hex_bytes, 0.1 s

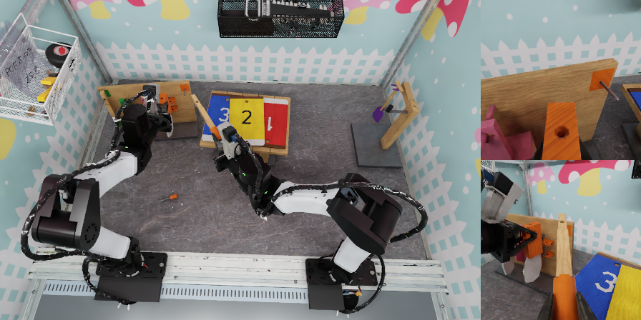R -64 687 459, -53 1 85, 85 0 53, 19. L -243 721 597, 15 28 95, 99 1 -16, 20. Camera 922, 0 87 48, 100 0 0

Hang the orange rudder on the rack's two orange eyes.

800800800800800800FFF808800810800800800FFF
